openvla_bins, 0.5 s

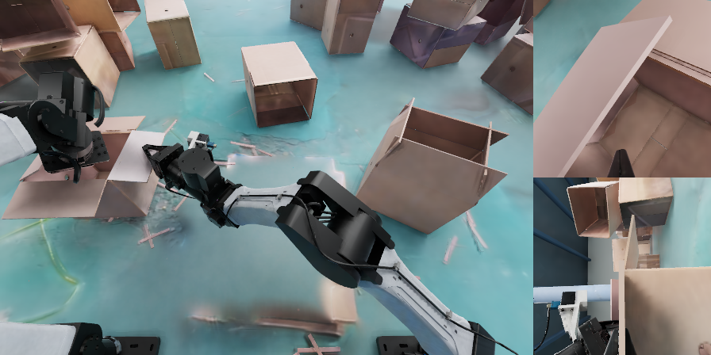R -276 -66 534, -82 -51 24, -13 59 80, 3. L -429 -43 517, -60 13 79, 75 -27 61, 0. Camera 554, -2 -57 -82

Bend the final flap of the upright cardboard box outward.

128 128 128 128 128 129 0 98 110 101 128 128 128 0
